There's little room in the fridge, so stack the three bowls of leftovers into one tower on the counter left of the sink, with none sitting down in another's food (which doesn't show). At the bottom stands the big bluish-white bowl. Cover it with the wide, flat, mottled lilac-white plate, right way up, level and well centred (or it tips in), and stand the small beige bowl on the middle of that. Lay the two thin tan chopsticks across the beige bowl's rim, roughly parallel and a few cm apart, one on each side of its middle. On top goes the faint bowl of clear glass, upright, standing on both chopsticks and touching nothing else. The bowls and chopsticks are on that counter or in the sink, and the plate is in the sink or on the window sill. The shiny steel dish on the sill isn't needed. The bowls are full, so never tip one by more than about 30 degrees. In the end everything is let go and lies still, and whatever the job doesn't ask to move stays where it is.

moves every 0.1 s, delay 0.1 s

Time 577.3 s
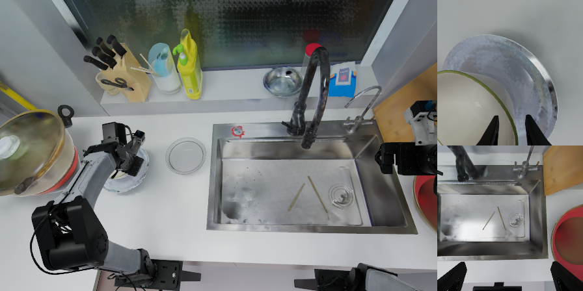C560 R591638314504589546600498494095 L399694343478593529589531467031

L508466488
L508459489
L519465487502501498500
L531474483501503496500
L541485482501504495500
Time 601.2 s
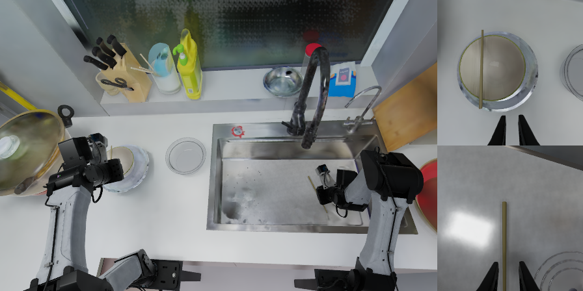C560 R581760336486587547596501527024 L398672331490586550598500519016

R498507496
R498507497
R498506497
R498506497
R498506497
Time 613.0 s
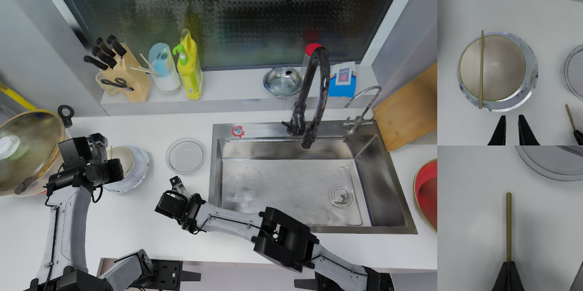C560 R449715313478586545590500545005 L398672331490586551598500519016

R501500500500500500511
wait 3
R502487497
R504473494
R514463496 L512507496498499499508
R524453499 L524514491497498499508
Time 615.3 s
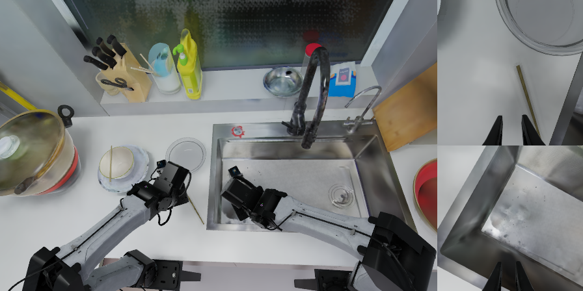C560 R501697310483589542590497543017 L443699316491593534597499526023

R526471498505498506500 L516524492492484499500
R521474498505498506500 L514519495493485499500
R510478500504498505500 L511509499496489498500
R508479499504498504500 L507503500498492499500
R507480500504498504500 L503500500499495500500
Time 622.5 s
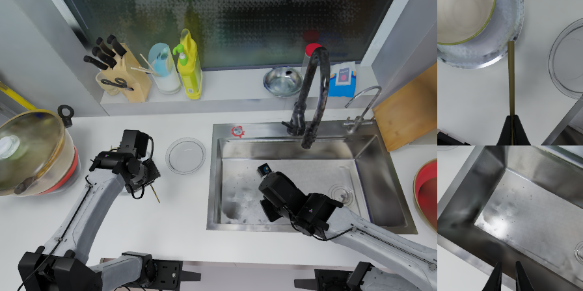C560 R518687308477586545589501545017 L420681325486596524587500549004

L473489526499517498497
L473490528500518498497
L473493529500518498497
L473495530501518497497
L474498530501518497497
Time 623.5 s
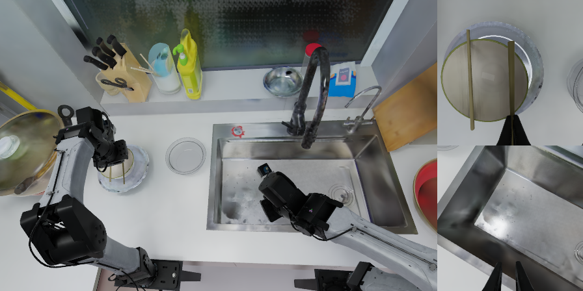C560 R518687308477586545589501545017 L396680343494597522597501523004

L490501517504505497497
L492500516504504497497
L494499514504504497497
L496498513505503498497
L496499512505503498497
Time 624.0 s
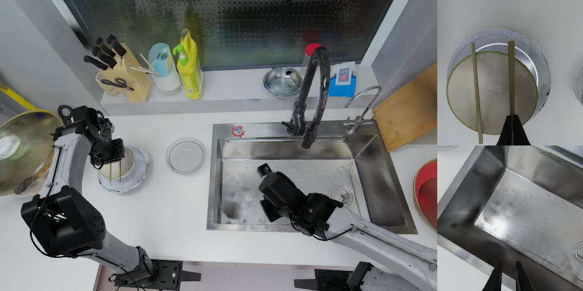C560 R518687308477586545589501545017 L393682345495598521598501520004

L496501511504502498497
L495502511504502497497
L497502510503502497497
L498499509504502497497
L500497508504502498497
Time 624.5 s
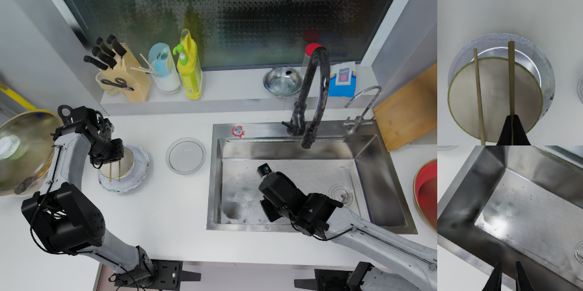C560 R518687308477586545589501545017 L391683347495598521598501519004

L500495508504501498497
L500495507504501498497
L500496507504501498497
L500496507504501498497
L499497505503501498497
L500498503
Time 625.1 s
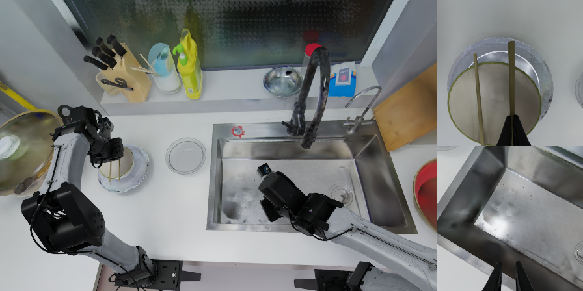C560 R518687308477586545589501545017 L391683348497597524598499518004

hold
hold
hold
hold
L499508498
L498516498
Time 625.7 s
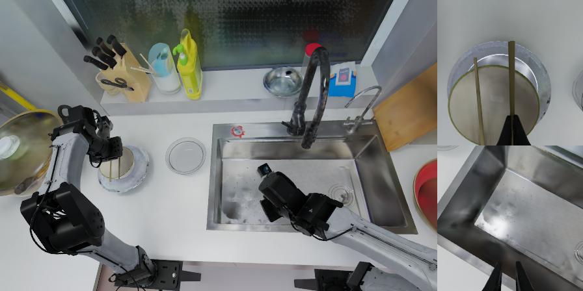C560 R518687308477586545589501545017 L391682349498597526598498518004

L499520497
L500521496
L500516497
L499514498
L500512498
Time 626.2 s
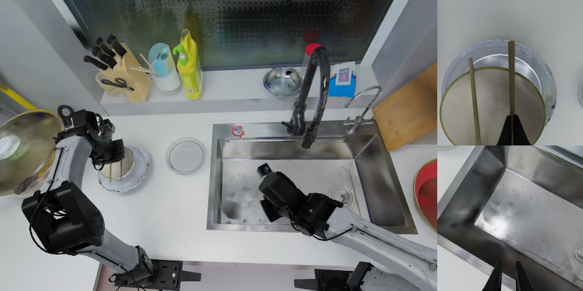C560 R518687308477586545589501545017 L391687349497596526598498517004

L500509497
L500508496
L501508495
L501508495497500500514
L501508495497500500514
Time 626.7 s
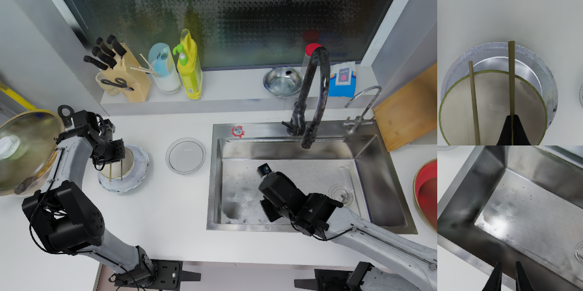C560 R518687308477586545589501545017 L390688349497596527598498517005

L501507495497499500511
L500505496
L500503498
hold
L500487495
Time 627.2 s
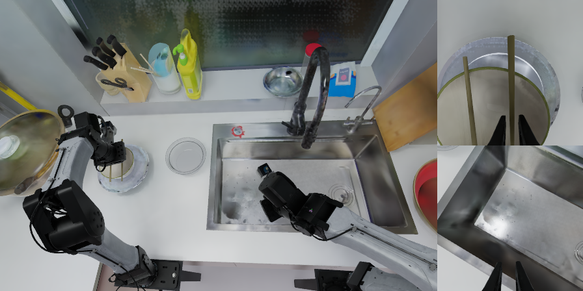C560 R518687308477586545589501545017 L391689348498597525598498517016

L501473491
L514466491501496497500
L526461493504493495500
L538467494505490493500
L548475496506490492500
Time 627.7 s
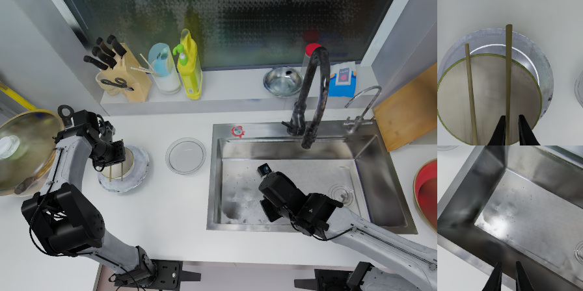C560 R518687308477586545589501545017 L394685346499597523598496521016

L550487497505489491521
L549496497504488491521
L546501500504488491512
L544502504506488492500
L541503506507489492500
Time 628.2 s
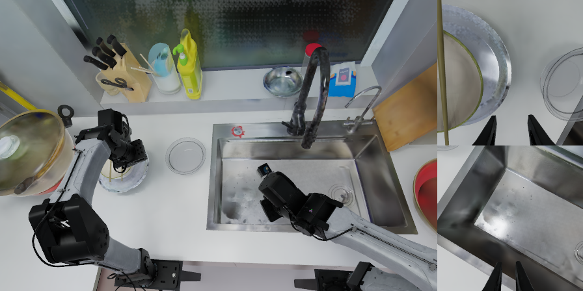C560 R518687308477586545589501545017 L413685344504597524595488530037

L537503507507489493500
L528499508507491494500
L522498508507492495500
L517499508507493496500
L516500506506494496500
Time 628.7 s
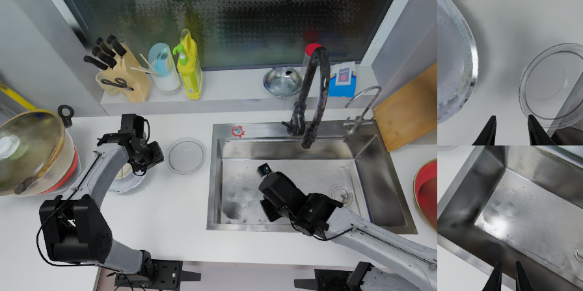C560 R518687308477586545589501545017 L425691345507596526591483538037

L514499506506496497500
L512497506506496497500
L511496506506497498500
L508494505505498498500
L507494505505498498500
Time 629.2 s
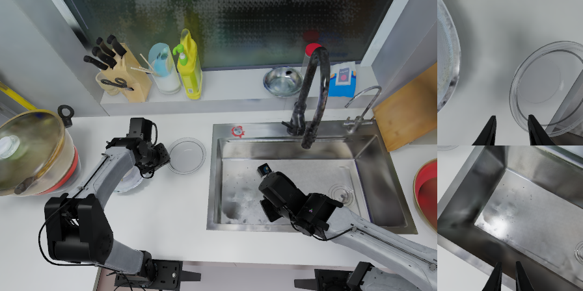C560 R518687308477586545589501545017 L429694345509596528589480542037

L507496505504498498500
L508498503504498498500
L507497503503499499500
L505496503503499499500
L504494504503499499500
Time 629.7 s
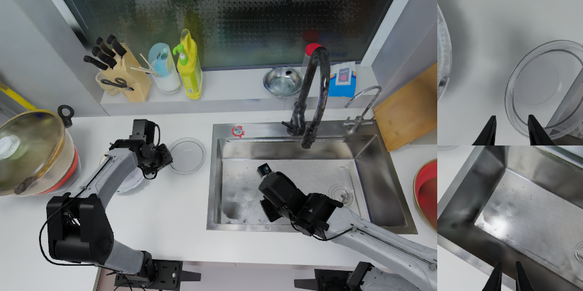C560 R518687308477586545589501545017 L431696346509595529588478543037

L503494504503500499500
L503494503
L503494502
L503494502
L502495502
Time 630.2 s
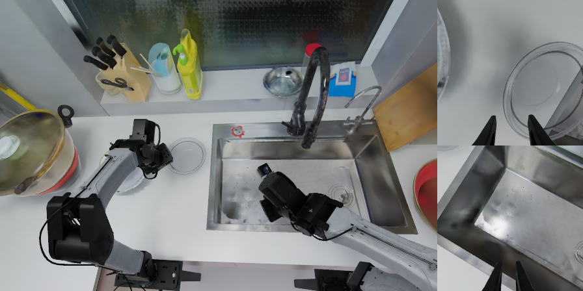C560 R518687308477586545589501545017 L431695346509595530587478543037

L501495502
L501495501
L500495501
L500497501
hold
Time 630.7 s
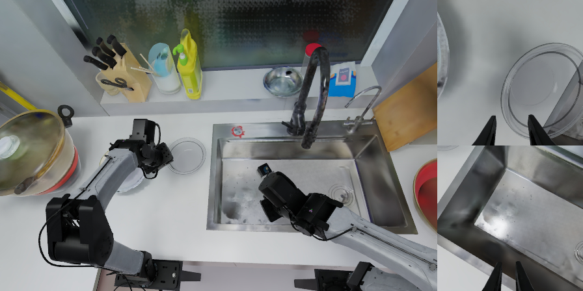C560 R518687308477586545589501545017 L431694347510594532587477543037

hold
hold
L498509502
L497515503
L497521503
L497521501
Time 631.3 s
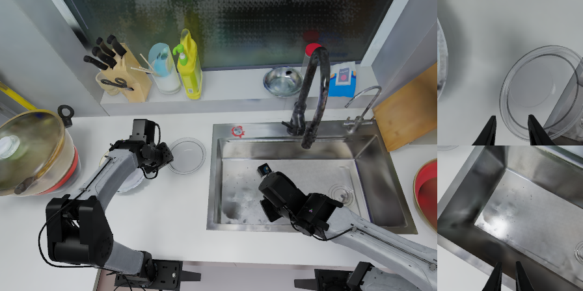C560 R518687308477586545589501545017 L431695347510594533587476542037

L498521502
L499521503
L499521503
L499521502
L499520501
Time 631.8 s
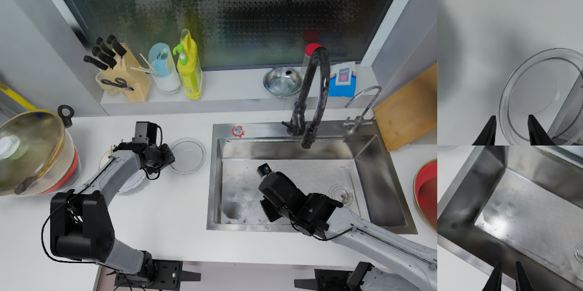C560 R518687308477586545589501545017 L432699349510593534587475542037

L499520501
L499519500
L499516499497500501500
L499514497497500501500
L498512497497500501500
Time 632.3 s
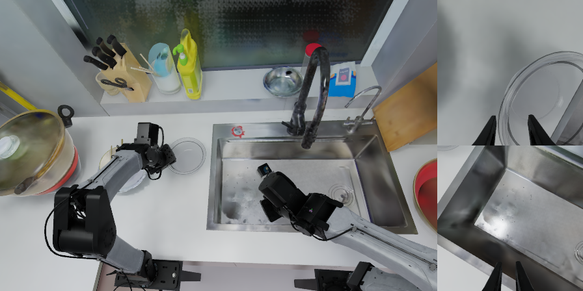C560 R518687308477586545589501545017 L432701350510593535587475542037

L497512497497500501500
L498512496496500501500
L499511496497500500500
L499507497
L499503498
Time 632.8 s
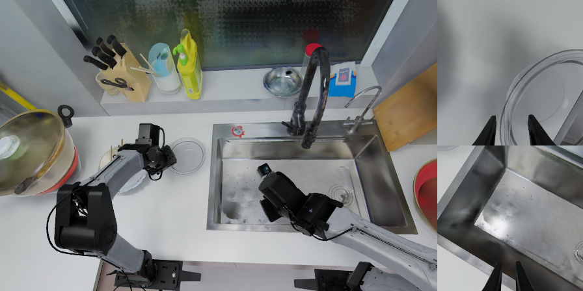C560 R518687308477586545589501545017 L432704349510594532587476542037

hold
hold
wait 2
L499500500500500500462
L499500500500500500462
L499500500500500500484
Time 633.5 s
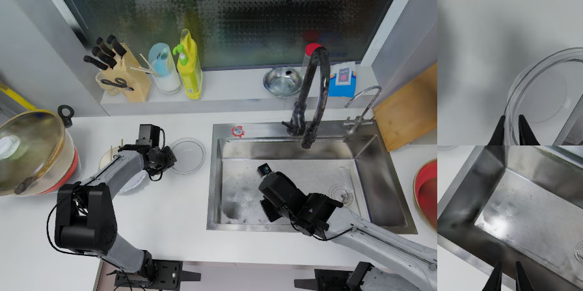C560 R518687308477586545589501545017 L432704349510594532587476542010

hold
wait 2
L499485499
L499471499499499501498
L491451497500491501498
L483433497502483500498
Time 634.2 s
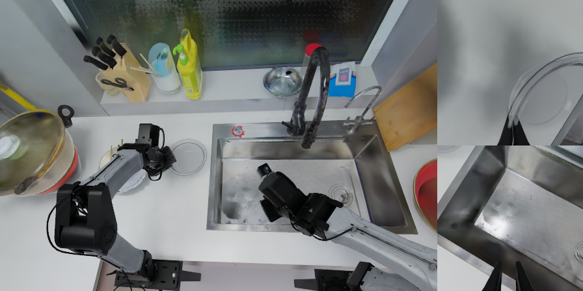C560 R518687308477586545589501545017 L431704348509595529587479544003

L473421497506475499498
L479431503509479498498
L474434501510477498498
L469441496508476498498
L460439491507472497498
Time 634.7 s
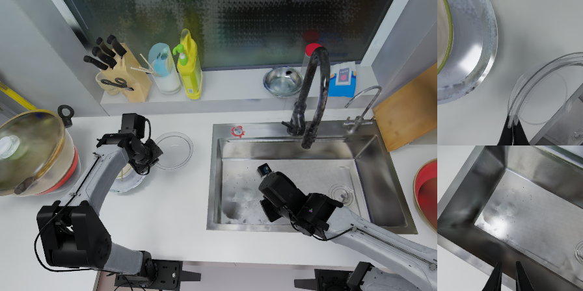C560 R518687308477586545589501545017 L422687344500596527576483563003

L457438493509472498498
L460441494510474499498
L463449493510476500498
L464455491509477500498
L462461490509476500498
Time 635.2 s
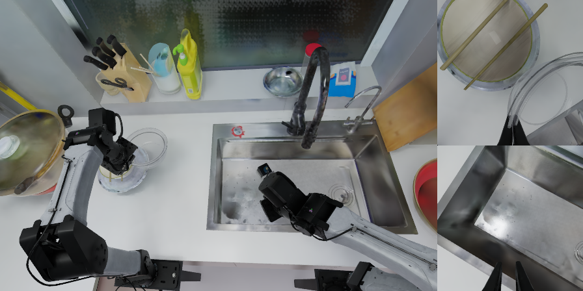C560 R518687308477586545589501545017 L405674338491597524553484584003

L461463492510475501498
L472466498512481501498
L476471500512483502498
L478475501512484502498
L478478502512484502498
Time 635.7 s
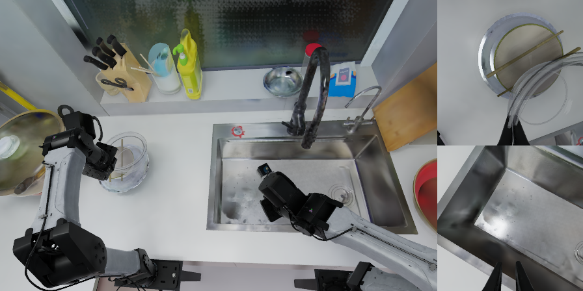C560 R518687308477586545589501545017 L393672331485597519531487594003

L479479502512485503498
L484483504512487503498
L488485505512489503498
L489486507512490503498
L489485508512491504498
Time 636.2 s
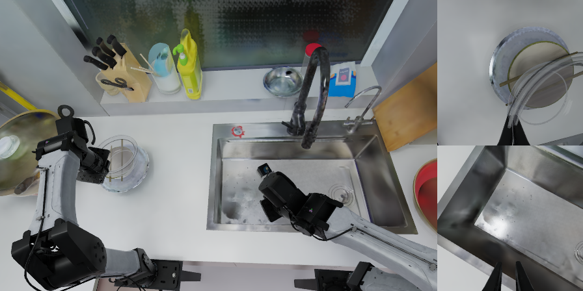C560 R518687308477586545589501545017 L388673328483597516517487598003

L489484509512491505498
L488486508511491505498
L488486507511491504498
L489485506510492504498
L491484505509494504498
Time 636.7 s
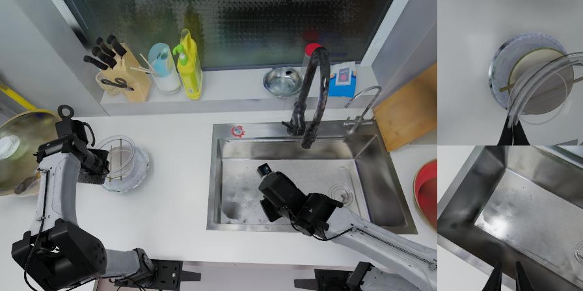C560 R518687308477586545589501545017 L386675329481597518511484598003

L493484505508495504498
L494484505508496504498
L494483505508496504498
L494484506508497504498
L495486507507498503498
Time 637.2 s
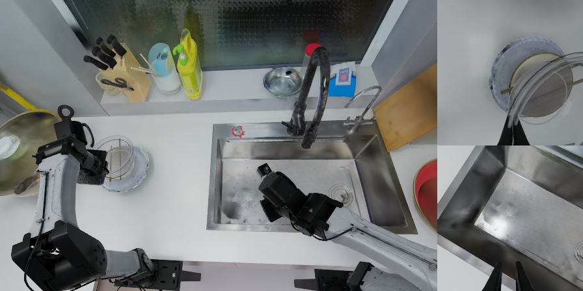C560 R518687308477586545589501545017 L385674328479596519508482598003

L496490507505499502498
L498494507503500501498
L499496506
L499496505
L500496504
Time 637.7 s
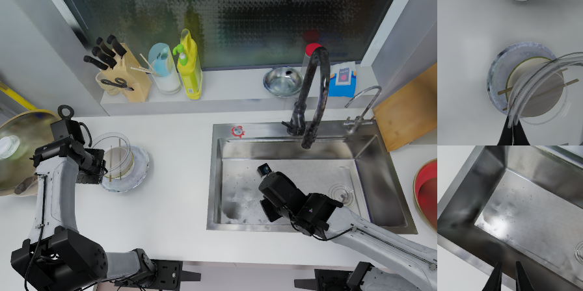C560 R518687308477586545589501545017 L384671329477595523507478597003

L500497504
L500499502
hold
L501502500
L501502500
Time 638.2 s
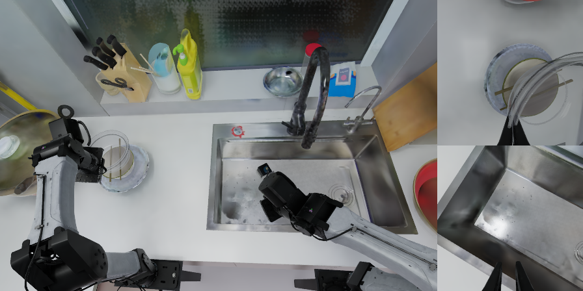C560 R518687308477586545589501545017 L384670330476594524507477597003

L501502500
L501502500
L501502500
L501502500
L501502500
L501502500
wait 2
L499507499499500498498
L498511499
L497514499499500497498
L497515497499500497498
L498516496498500497498
L500516497
L501516498
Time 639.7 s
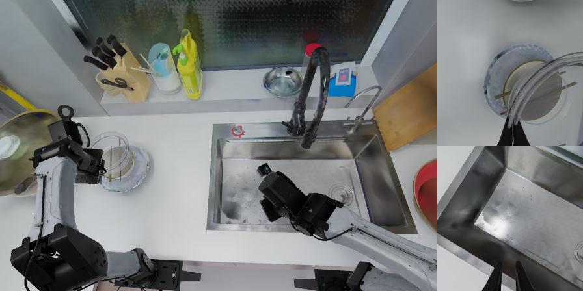C560 R518687308477586545589501545017 L383673330478595524506477597003

L501515498
L500512497
L500509498
L500507498
L500507497
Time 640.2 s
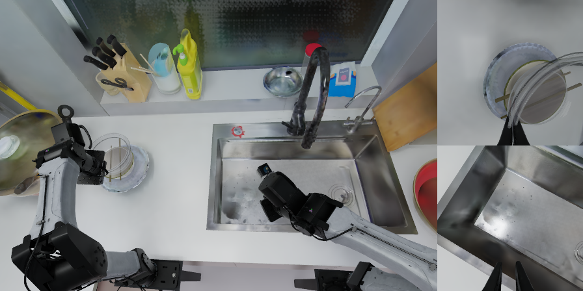C560 R518687308477586545589501545017 L383675330479595524507477597003

L501507496
L501507496
L501506496
L501503497
L501502498
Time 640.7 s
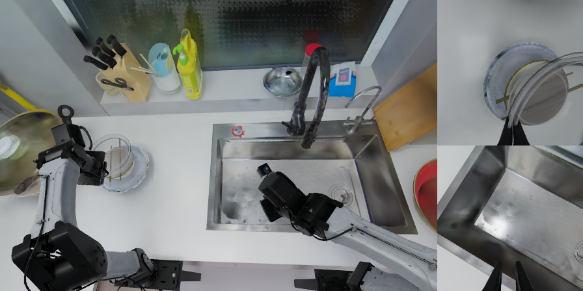C560 R518687308477586545589501545017 L383676330479595524506477597003

L501502497
L501502497
L501502497
L501502497
L501502497
L501502497
L501501497
L501502497
L501502497
L501501497
L501501497
L501501497
L501501497
L501501497
L501501497
L501501498
L501501498499500500536
L501501498499500500536
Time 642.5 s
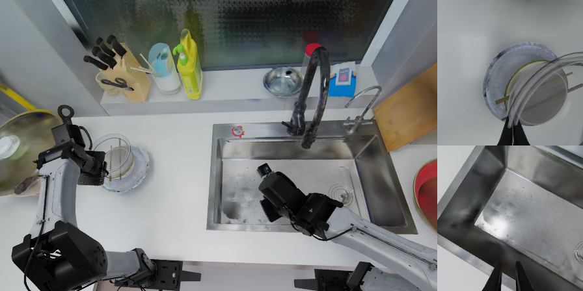C560 R518687308477586545589501545017 L383677330479595524506477597008

L500501498499500500524
hold
hold
hold
L502486497
L505473493
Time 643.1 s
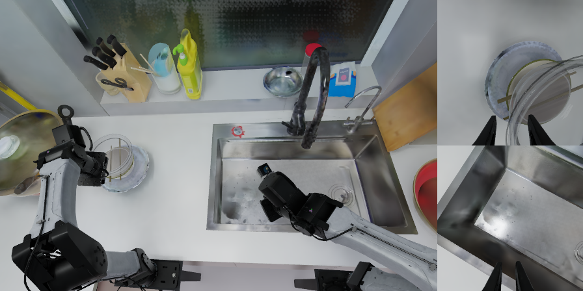C560 R518687308477586545589501545017 L383677329480595523506478597037

L506464492
L507459493
L509461485
L512463478
L516459470
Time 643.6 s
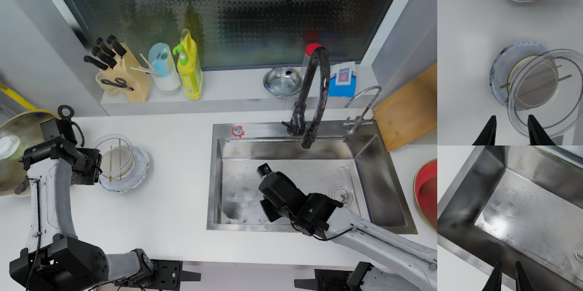C560 R518687308477586545589501545017 L385665326480595524507477597037

L518452465
L514465473
L509481483
L504497491497499499500
L502501498
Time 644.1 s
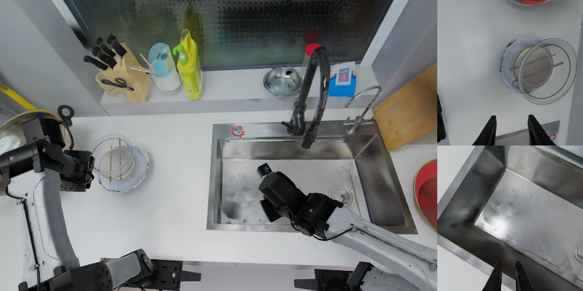C560 R518687308477586545589501545017 L390652317479595525507476597037

hold
L500500502
L500499503
L499499503
L499499502
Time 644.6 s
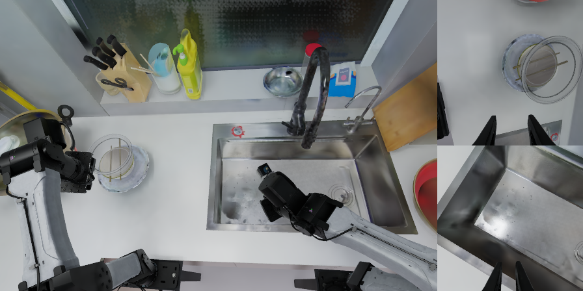C560 R518687308477586545589501545017 L391652316480595524507477597037

hold
hold
hold
hold
hold
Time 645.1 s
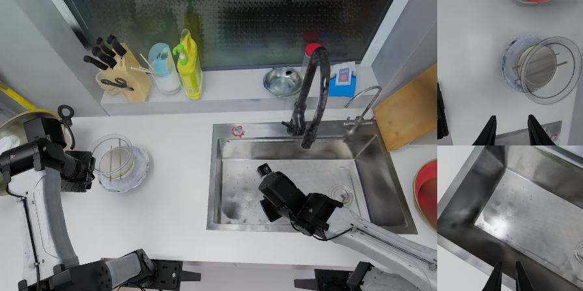C560 R518687308477586545589501545017 L390652317480595523506477597037

hold
hold
hold
hold
hold
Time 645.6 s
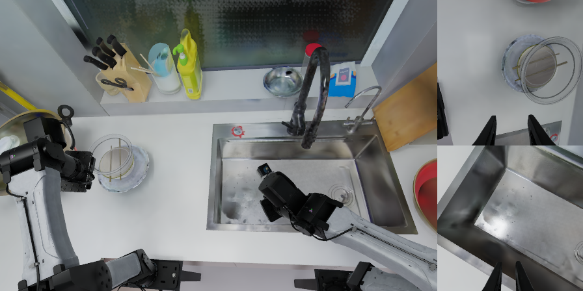C560 R518687308477586545589501545017 L390652317480595523506477597037

hold
hold
hold
hold
hold
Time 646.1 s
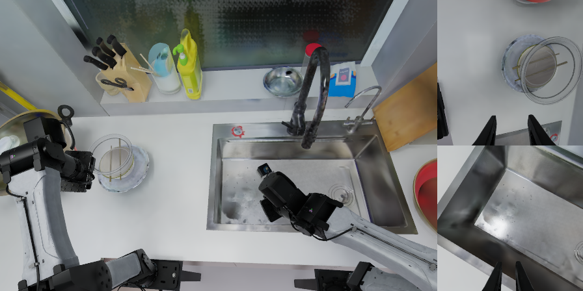C560 R518687308477586545589501545017 L390652317480595523506477597037

done
